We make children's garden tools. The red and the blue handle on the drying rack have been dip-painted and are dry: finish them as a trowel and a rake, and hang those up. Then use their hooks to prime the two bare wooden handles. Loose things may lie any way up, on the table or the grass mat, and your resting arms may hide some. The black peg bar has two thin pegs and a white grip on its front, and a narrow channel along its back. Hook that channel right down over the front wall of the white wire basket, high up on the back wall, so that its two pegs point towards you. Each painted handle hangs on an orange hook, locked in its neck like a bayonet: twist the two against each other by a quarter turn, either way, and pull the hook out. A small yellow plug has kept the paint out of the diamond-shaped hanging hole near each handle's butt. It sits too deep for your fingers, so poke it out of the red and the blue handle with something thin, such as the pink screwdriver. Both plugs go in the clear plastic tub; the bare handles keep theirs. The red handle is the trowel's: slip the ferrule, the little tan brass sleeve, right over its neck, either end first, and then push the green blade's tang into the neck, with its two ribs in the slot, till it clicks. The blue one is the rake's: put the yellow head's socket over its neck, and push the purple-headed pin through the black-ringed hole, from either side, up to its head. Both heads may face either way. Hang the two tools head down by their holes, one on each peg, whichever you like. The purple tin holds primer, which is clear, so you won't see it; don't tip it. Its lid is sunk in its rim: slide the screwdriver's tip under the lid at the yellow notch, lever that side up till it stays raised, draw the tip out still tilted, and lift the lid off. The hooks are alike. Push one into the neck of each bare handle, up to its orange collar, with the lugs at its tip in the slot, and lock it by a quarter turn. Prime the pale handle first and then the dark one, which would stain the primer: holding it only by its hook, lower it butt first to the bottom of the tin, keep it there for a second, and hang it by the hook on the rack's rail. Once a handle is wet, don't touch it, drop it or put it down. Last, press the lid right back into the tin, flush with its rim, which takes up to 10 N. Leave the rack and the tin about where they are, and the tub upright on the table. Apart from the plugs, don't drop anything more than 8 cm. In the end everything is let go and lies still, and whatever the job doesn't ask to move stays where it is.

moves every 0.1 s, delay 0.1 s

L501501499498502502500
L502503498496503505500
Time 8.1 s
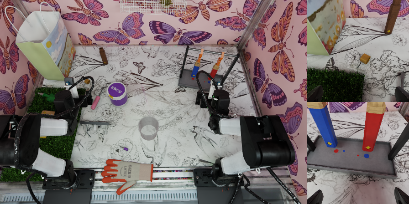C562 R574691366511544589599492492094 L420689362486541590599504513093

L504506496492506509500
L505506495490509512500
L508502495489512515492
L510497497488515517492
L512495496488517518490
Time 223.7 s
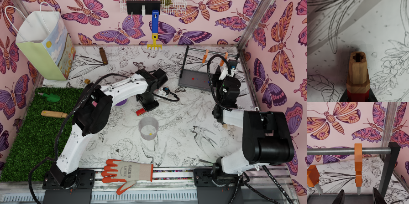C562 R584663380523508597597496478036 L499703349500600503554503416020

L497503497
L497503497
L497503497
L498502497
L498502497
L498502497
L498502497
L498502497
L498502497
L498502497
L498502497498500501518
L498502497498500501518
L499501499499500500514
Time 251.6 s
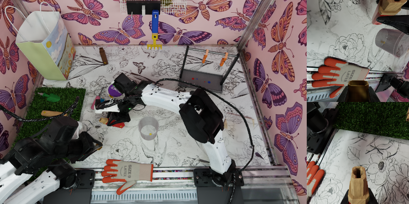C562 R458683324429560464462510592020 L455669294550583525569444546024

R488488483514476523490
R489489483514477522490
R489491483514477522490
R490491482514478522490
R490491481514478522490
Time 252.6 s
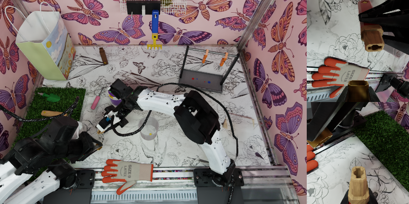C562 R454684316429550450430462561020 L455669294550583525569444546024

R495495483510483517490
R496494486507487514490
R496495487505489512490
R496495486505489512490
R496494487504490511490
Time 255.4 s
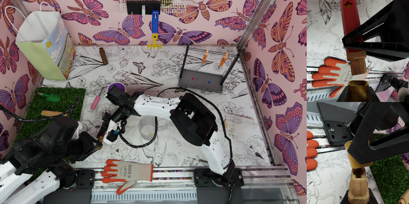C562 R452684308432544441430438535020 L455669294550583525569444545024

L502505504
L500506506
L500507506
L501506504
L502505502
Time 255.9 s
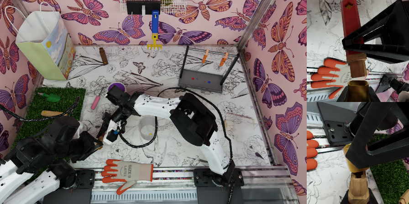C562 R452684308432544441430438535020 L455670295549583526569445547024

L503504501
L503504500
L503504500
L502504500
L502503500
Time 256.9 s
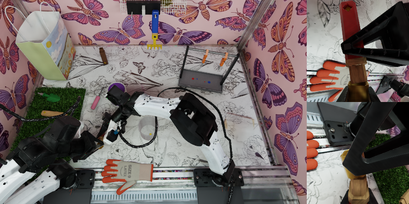C562 R452684308432544441430438535020 L455671295550583526569444546024

R499495494498498502490 L496504504501498502490
R501498493498498500490 L495503507502497502490
R503501491497498499490 L495500509503496502490
R505505491497498497490 L494498510504496502490
R507509491497498496490 L493497512505496503490
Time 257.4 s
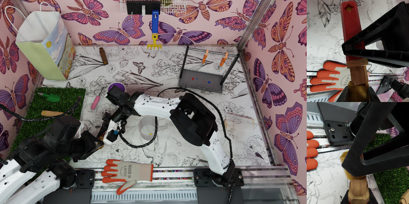C562 R452684308432544441429438535020 L455672296550583526569444546024

R507510490497498496490 L494496513505495503490
R508511489496498495490 L494495513505495503490
R504506490497498498490 L499493511505497501490
R500502491498498500490 L503490510505499498490
R499502490 L505486512507500496490
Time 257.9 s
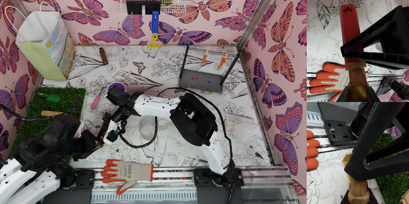C562 R452685308432545442429439535020 L455672296550583526569444546024

R498502489 L508483515508500495490
R499501489498497500490 L505486515505499496490
R500500489497497500490 L503489514502499497490
R501499490497497500490 L499492513498498498490
R502497490496497501490 L497493512497498499490
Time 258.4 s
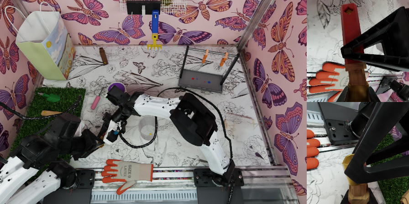C562 R453685308433546442429439535020 L455673297550583523568446549024

R502496490496497501490 L497493511498499500490
R501494490496497502490 L497493510498500499490
R500492489496497502490 L498494509496500499490
R499492490496497503490 L497496508493500498490
R499491490496497503490 L497497506492501498490
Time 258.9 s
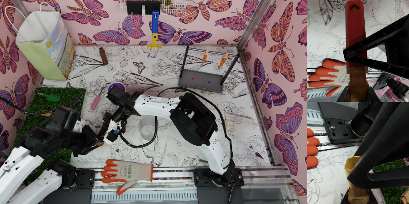C562 R453685309432546442429439535020 L455673300552584513567450555024

R499491491496497503490 L497497505492501498490
R500490492496498503490 L498497503492501499490
R500491493496498503490 L498497501495501499490
R500492495497498502490 L499496499497501499490
R500493496497499502490 L499496497500501499490
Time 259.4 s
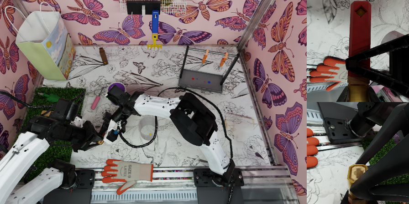C562 R452685309432545442429438535020 L454674302554584505566455560024

R500495497 L500496497501501500490
R500495497 L500496497
R500495497 L500497496
R500495497 L499498497
R500495497 L499498497
R500495497 L499498497
R500495497 L499498498
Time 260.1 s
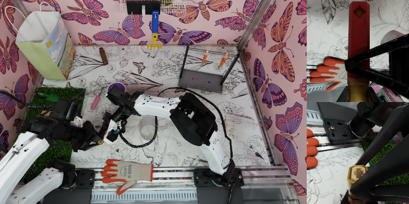C562 R452685309432545442430438535020 L454674302554584505567454559024

R500496497 L500498499
R500497498
R500497498
R500498498
R500498499
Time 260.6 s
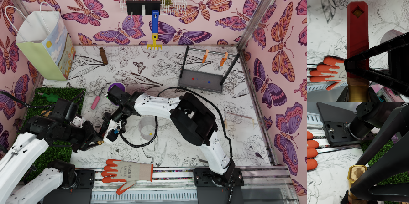C562 R452684308432543441430438536020 L454673302554584505567454559024

hold
hold
hold
L499500501500500500516
L499500501500500500516
R500500502502501499490 L500501501500500500514
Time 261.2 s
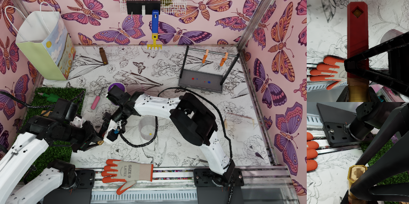C562 R452684308432541440431438536020 L454673301554584505567454559038

R501504505503502498490 L500501501500500499500
R501505505503502497490
R501505505503502497490
R501505504503502497490
R501505504503502497490
R501505504503502497490
R501505504503502498490
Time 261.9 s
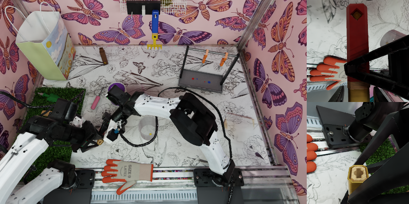C562 R452683308432541440431438536020 L454673302554584505566454559039

R501505503503501498490 L501501498
R501504502503501498490 L501501498
R501502501 L501501498
hold
hold
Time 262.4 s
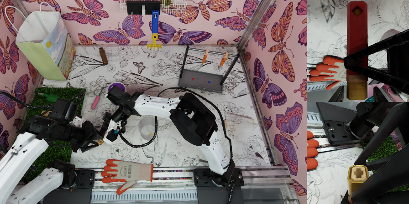C562 R452685309432545442429439536020 L454673302555584505566453559039

R500498501
R500498500
R499498500
R499498500
R499498500
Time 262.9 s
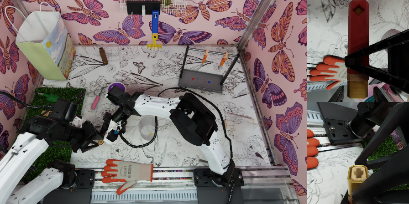C562 R453685309432545442429439535020 L454673301555584505566454559039

R499498500
R499498500
R499498500 L497497496498501500500
R499498500 L494495492497502500500
R499498500 L491486490497502501500
R499498500 L488478491
R500498501 L483474498502500504500
R500498500 L478477503503499507500
L469485510503496513500
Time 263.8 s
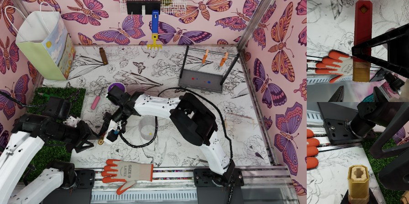C562 R453685309432545442429439535020 L450667301553585505566456561039

L462492517502494518500
L468497514501496516500
L467501518500495516500
L465502522501494516500
L461501528501492517500
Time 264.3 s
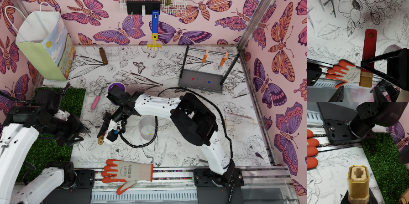C562 R453685309432545442430438535020 L440667307539592508565466568039

L460502532502492518500
L459503535502493518500
L458504537502492517500
L468501528503495514500
L468501528503495513500
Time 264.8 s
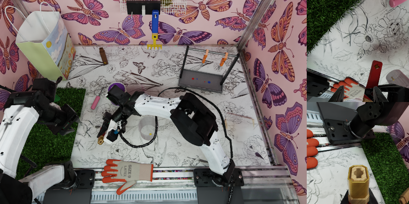C562 R452685309432545442430438535020 L429671319523597508561479576039

L466502530503494514500
L459504536502492515500
L468502528502494512500
L467502528502493512500
L464502529502492513500
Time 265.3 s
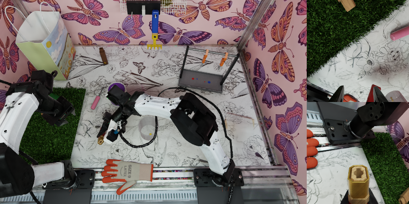C562 R452685309432545442430438535020 L421674328512599508558486580039

L458505535502491514500
L456506537502490515500
L455506537502490515500
L455505537503489516500
L454506536503489516500
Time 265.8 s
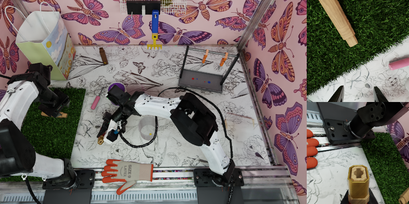C562 R452685309432545442430438535020 L409679340499600508551494586039

L454506535503489516500
L453506535503489515500
L453506535503489515500
L452506535504489516500
L453506534504489516500
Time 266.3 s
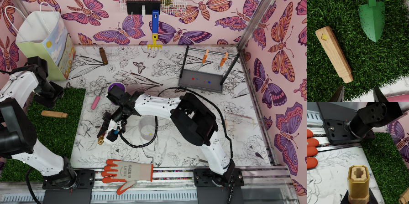C562 R452685309432545442430438535020 L397685353486599508541498591039

L455506532503489515500
L458504529503490514500
L463503525503491512500
L469501519503493511500
L472500516502494510500
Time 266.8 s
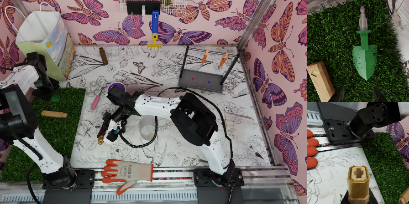C562 R452685309432545442430438535020 L387690363476597509533499595039

L475500514501495509500
L477500512501495508500
L479499510501495507500
L480499509501495507500
L481498509501496507500
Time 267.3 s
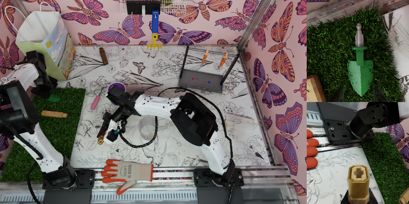C562 R452685309432545442430438535020 L383692366472596509530500595039

L481499509501496507500
L482499508500496507500
L483498506500496506500
L485497505500497506500
L487496503500497506500
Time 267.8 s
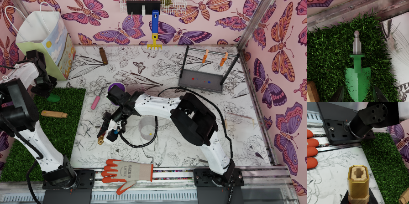C562 R452685309432545442430438535020 L381693368470595509528500596039

L487496503501497505500
L488496503500497505500
L488496503500497505500
L490497502500498504500
L493499500500498503500
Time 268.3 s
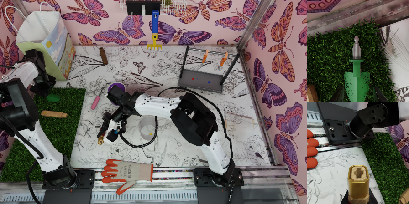C562 R452685309432545442430438535020 L379692369467594509527500596039

L496500499
hold
hold
hold
hold
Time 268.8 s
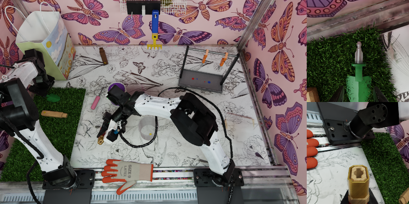C562 R452685309432545442430438535020 L378692369465593508525501597039

hold
L499504503501501500500
L498507505502501500500
L495514504
L495517502
L496518499
L498518498499502498500
L499515499499503498500
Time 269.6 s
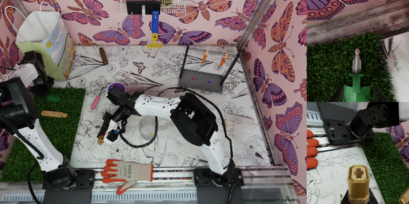C562 R452685309432545442430438535020 L375696370464593510524499597039

L500514499499503498500
L502514499499503498500
L503514498498503497500
L503515497498503497500
L503512496498502497500
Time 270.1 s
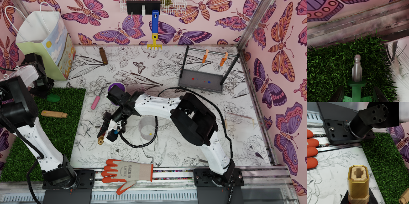C562 R452685309432545442430438535020 L374700371464593509524500597039

L504509497499502497500
L505507497499503497500
L506506498499503497500
L506507497499503497500
L506507497499503497500
L505506497499502498500
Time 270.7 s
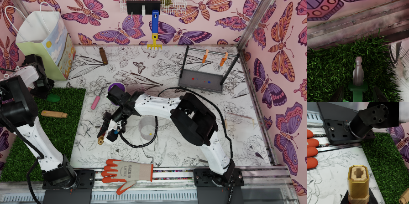C562 R452685309432545442430438535020 L374701370465593509525500597039

L503502499
hold
L501500501500501500461
L501500500500500500461
L500499500500500500484
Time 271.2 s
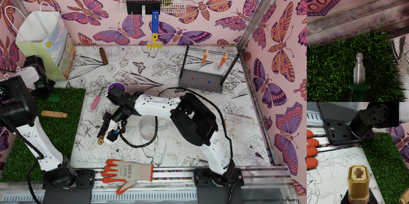C562 R452685309432545442430438535020 L374702370467594509526500597011

L501500499500500500490
L501500499500500500490
L500500499500500500490
R499501502501499502490 L502495496498500499490
R498502504503498504490 L503490493497500499490
R497502505505497505490 L508478494497502497490
R496503506506496506490 L513466493497503496490
R496504508506496507490 L523461487497506493490
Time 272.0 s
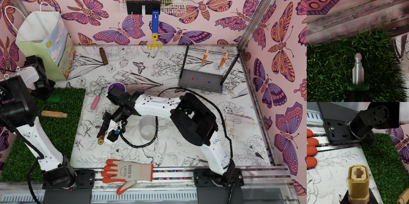C562 R452684309432544442431435532020 L376702368469595505527503596011

R495505511507496508490 L529458484499507492490
R494506513507496508490 L532461483500508492490
R493508515506496508490 L536468478498509491490
R492509516505497507490 L539475473496510490490
R493510516505497507490 L540477471496510489490
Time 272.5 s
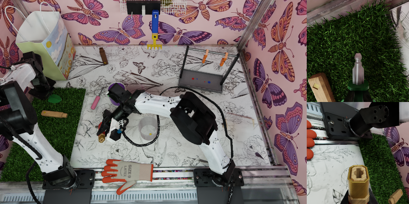C562 R452684312430542442435428525020 L385690361479598505535503594011

R494509513504498505490 L531480478498508491490
R495508515502500503490 L531478478499507492490
R496507518500502501490 L532478477499508491490
R497508522498503499490 L538477472498509490490
R498508519498503499490 L530479479499508492490
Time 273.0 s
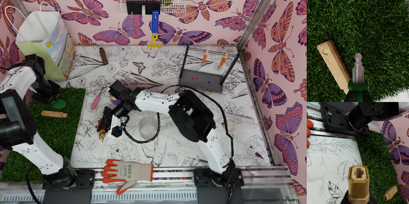C562 R452685317428541444438425524020 L396685352490599503544502590011

R500509513497503497490 L531479477499508492490
R502508507496503495490 L533480475499508491490
R502508505495504494490 L538478470498509489490
R501507504495503494490 L530480477499507491490
R503506504495504494490 L530480476499507491490
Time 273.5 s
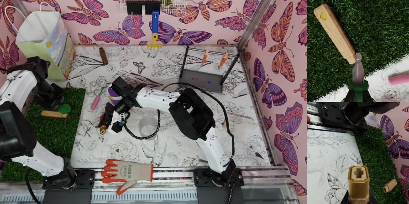C562 R452685320427541445438427528020 L406679344499600502552499585011

R504505504495504493490 L533482473499508490490
R505504504495505493490 L538480468499509489490
R504504503496504493490 L530481474499507491490
R504503503497504494490 L530481474499507491490
R505502502498503494490 L532482472499508490490
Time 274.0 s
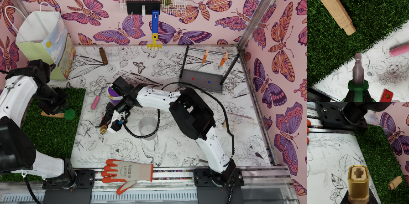C562 R453685320428542445435433535020 L416673335510600501560494580011

R506501503499504495490 L538481467499509488490
R505500503499503495490 L531482473500507490490
R505499503500503496490 L531482473500507489490
R504498504501503496490 L532483471499507488490
R504497504501503496490 L538481467499509487490
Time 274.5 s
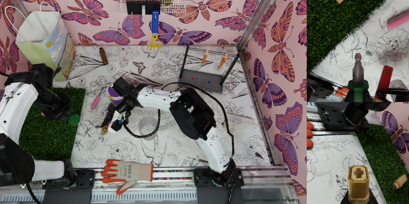C562 R454686320428542445433436538020 L426668326521598499566487574011

R503497504501503497490 L530483473499507489490
R503499505501503497490 L531483473500506488490
R502501505502503497490 L533484471500507487490
R502501505502503497490 L538482466500508485490
R502501504502502497490 L530484473500506488490
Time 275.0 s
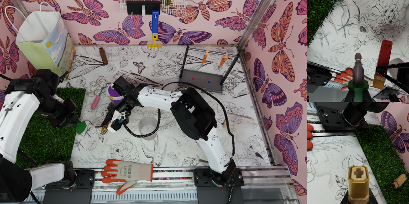C562 R455685320428543445433437539020 L437663316533594498572477566011

R502500504502502498490 L531485474500506486490
R501500503 L534486473500506485490
R500500502 L535486473500507485490
L535487474500506484490
L534490478499505484490
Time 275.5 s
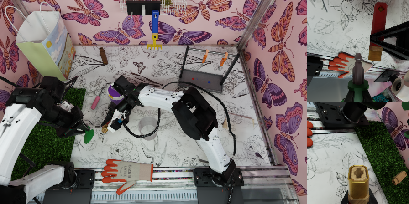C562 R455685321428545448432438539020 L447660307546589495574465557011

L527494483498503487490
L525495490499503487490
L524495494500502488490
L523496495500502488490
L519498497501502490490
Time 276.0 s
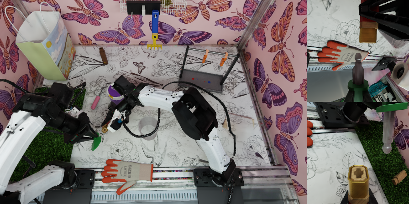C562 R455685321428545448432438539020 L454661302555583489574458553011

L514499500501501492490
L512501500500501494490
L510501500500502494490
L509500500500501495490
L506500502499500496490
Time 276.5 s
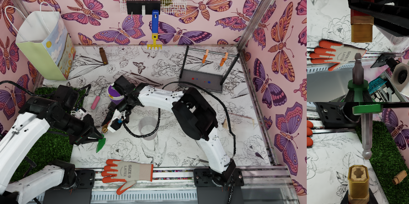C562 R455685321428545448432438539020 L457663302558580487573455552011

L504500503499499496490
L503500503498499497490
L503498501499499497490
L504496501500500497490
L504495500500500497490
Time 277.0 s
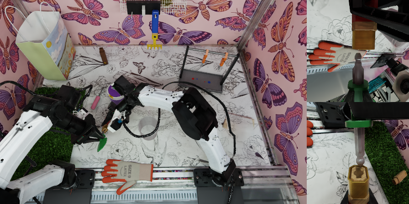C562 R455685321428545448432438539020 L457665303558580486573456553011

L503495500500500497490
L503495499500500497490
L503495500500500497490
L502496500
L501497500
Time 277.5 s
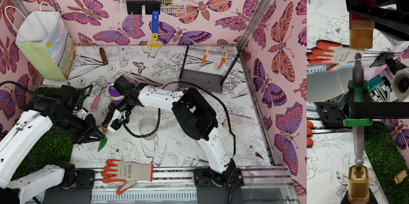C562 R455685321428545448432438539020 L458664303560579486572455553011

L501497500
L500498500
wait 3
L500499501
L500500503
L500502504
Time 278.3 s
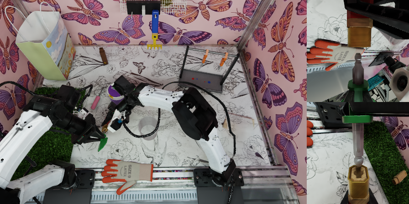C562 R455685321428545448432438539020 L458664303561578485572454553011

L499503504
L500503504
L500503503
L500503503
L500502503
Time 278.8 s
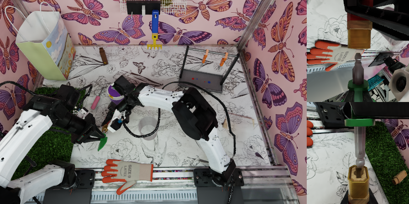C562 R455685321428545448432438539020 L458664303561578486571454553011

L500502503
L501502502
L501501502
hold
hold
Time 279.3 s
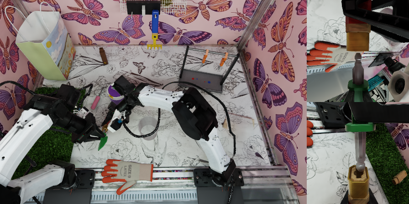C562 R455685321428545448432438539020 L458665304561578486571454553011

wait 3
L499503501
L499505504
L499506506
L498507507500500499490
L498507507
